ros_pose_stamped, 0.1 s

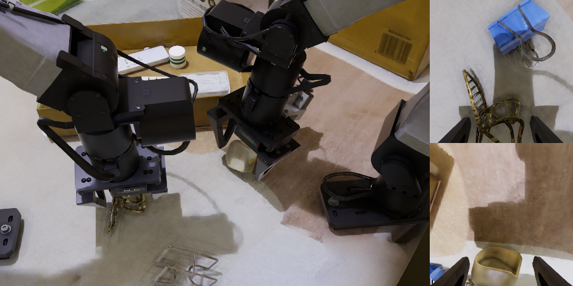R 89 -107 29, -4 22 -97, -79 -61 -10, 74. L 40 61 25, 12 0 -99, 6 -100 1, 68. Camera -328 -29 566, 64 -6 -77, -9 -100 -1
right_pose: {position: {x: 0.0888, y: -0.1071, z: 0.0287}, orientation: {x: -0.895, y: 0.432, z: 0.069, w: 0.091}}
right_gripper: {position: 0.0740}
left_pose: {position: {x: 0.0395, y: 0.0610, z: 0.0255}, orientation: {x: 0.998, y: 0.031, z: 0.061, w: 0.004}}
left_gripper: {position: 0.0678}

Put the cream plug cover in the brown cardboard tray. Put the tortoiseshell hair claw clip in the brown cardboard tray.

right_pose: {position: {x: 0.0910, y: -0.1042, z: 0.0228}, orientation: {x: -0.896, y: 0.428, z: 0.071, w: 0.095}}
right_gripper: {position: 0.0640}
left_pose: {position: {x: 0.0423, y: 0.0592, z: 0.0175}, orientation: {x: 0.998, y: 0.032, z: 0.061, w: 0.001}}
left_gripper: {position: 0.0568}
